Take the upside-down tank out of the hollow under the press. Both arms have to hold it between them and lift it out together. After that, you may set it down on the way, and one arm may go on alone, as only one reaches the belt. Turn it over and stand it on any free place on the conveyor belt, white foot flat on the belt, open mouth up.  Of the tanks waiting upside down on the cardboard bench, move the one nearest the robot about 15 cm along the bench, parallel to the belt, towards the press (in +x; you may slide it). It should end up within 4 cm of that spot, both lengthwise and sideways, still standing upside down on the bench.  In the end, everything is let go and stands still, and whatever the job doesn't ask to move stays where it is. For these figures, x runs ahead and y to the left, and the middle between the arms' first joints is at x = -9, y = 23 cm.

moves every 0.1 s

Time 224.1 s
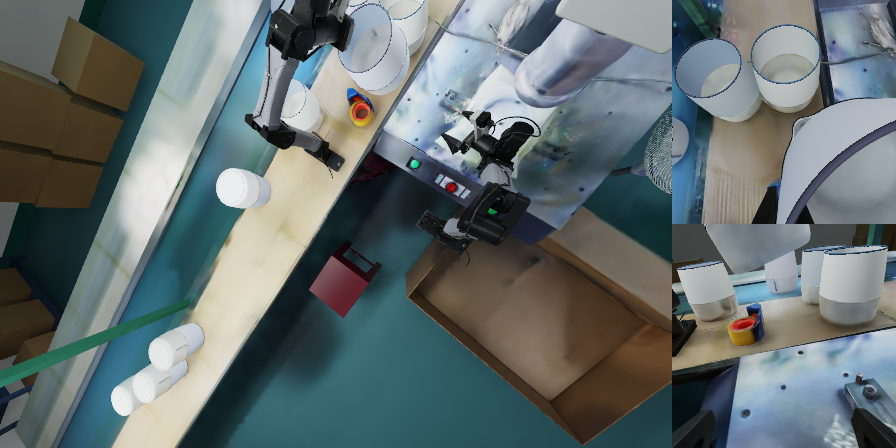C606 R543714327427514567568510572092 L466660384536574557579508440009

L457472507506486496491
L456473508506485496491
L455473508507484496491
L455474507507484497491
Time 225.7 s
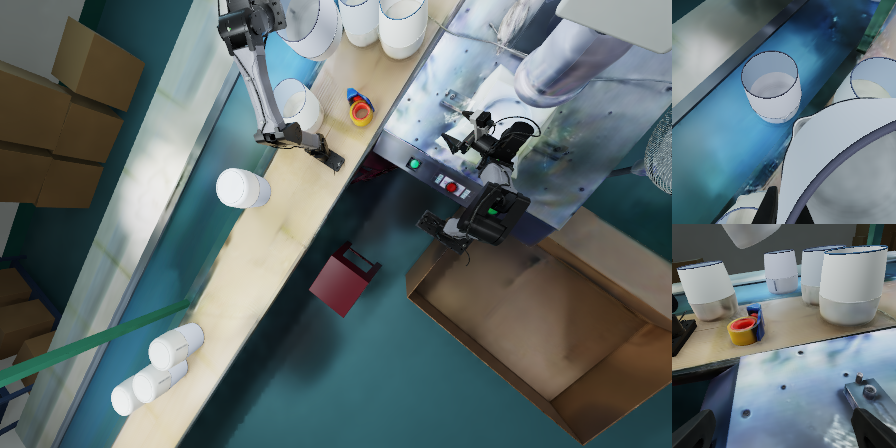C606 R543714327427514567568510572092 L410650399489569572599508509009

L458490520506486501491
L460487521508487501491
L460485522508488501491
L458485522509488502491
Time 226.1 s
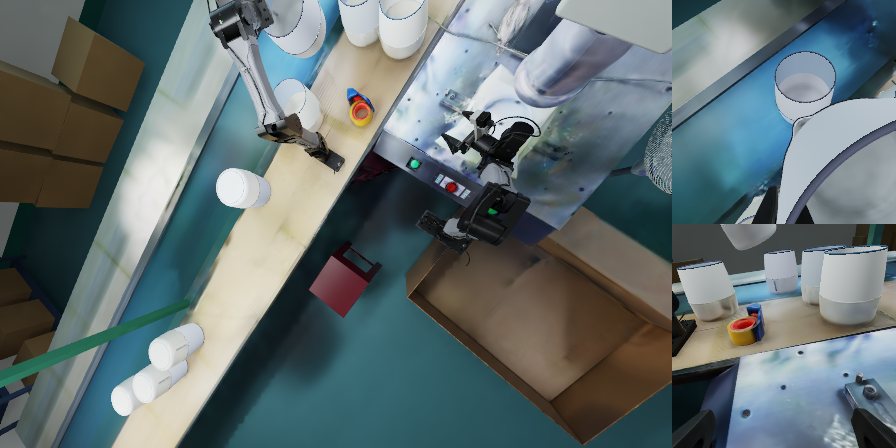C606 R543714327427514567568510572092 L396651403477569568597508524009

L458485521508488502491
L458488520508489502491
L457489518507489502491
L457490517507489502491
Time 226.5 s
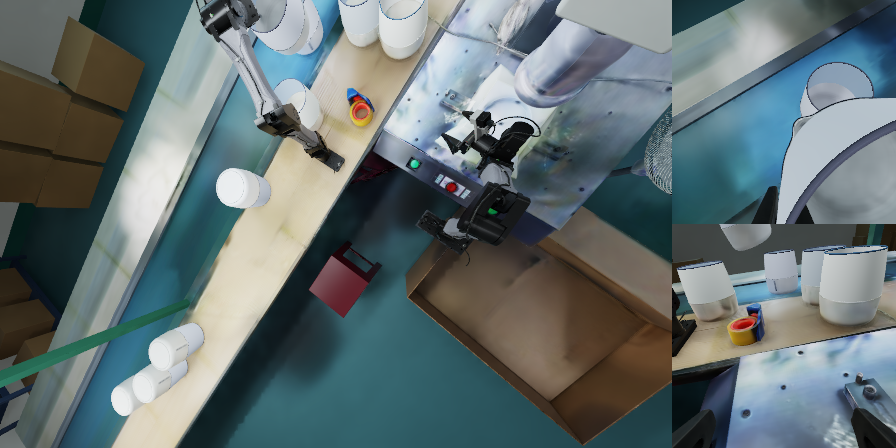C606 R543714327427514567568510572092 L382652407468570564592508537009

L457492515506489502491
L457494513506490502491
L457495511506490502491
L457498507505490502491
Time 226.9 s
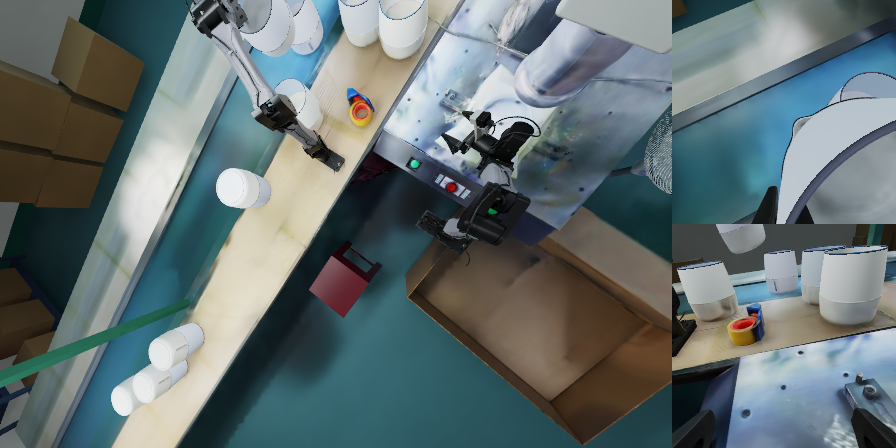C606 R543714327427514567568510572092 L368656408461571559587508549009

L458501506504490502491
L459502504504491502491
L460506501502491501491
L460511498501490500491
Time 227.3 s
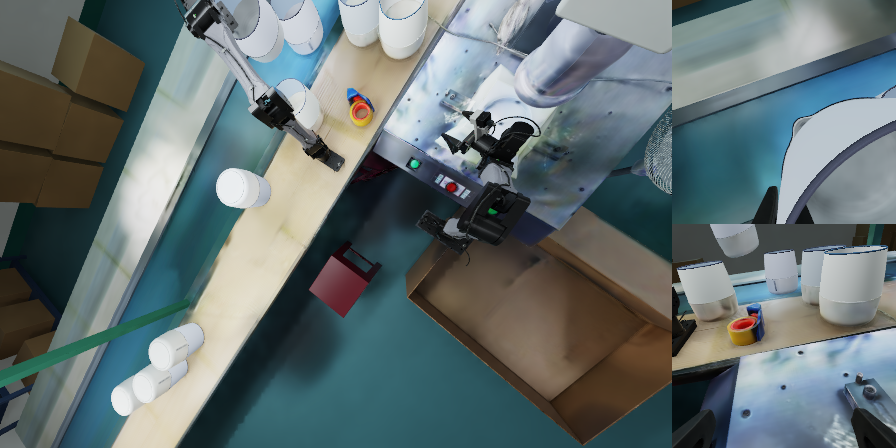C606 R543714327427514567568510572092 L355660406455573552581508558009

L463514496500491500491
L465518493500491499491
L466523490499491498491
L468528489498491497491
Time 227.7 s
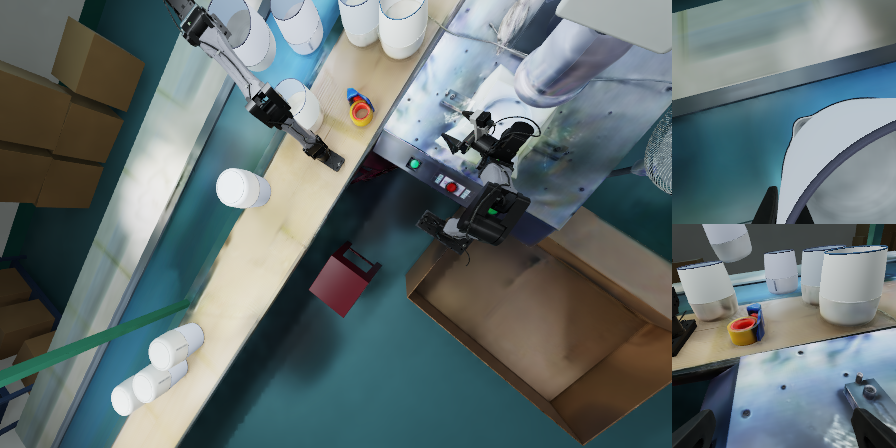C606 R543714327427514567568510572092 L345665402452575545574508566009

L470532487497491496491
L472534487496492496491
L473534486496492496491
L473534484496492495491
